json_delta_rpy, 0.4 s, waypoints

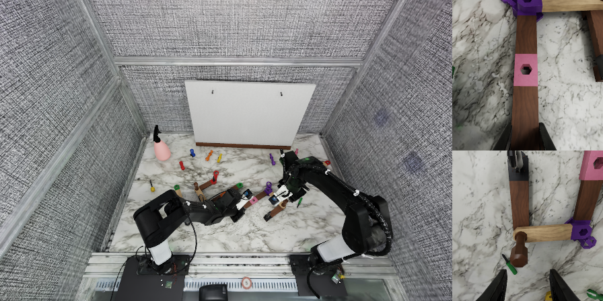R 254 -215 104, 2 2 -100, 84 55 3, 45. L 235 -20 19, 37 -57 -73, -84 -55 0, 26. Camera -124 59 886, 64 0 -77, 0 -100 0

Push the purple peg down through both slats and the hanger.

{"right": {"position": {"x": 13.6, "y": -3.9, "z": 22.8}, "rotation": {"roll": 1.8, "pitch": -3.2, "yaw": -12.4}}, "left": {"position": {"x": 4.2, "y": 2.7, "z": -4.8}, "rotation": {"roll": 0.4, "pitch": 0.1, "yaw": 0.9}, "grip": 0.00}}
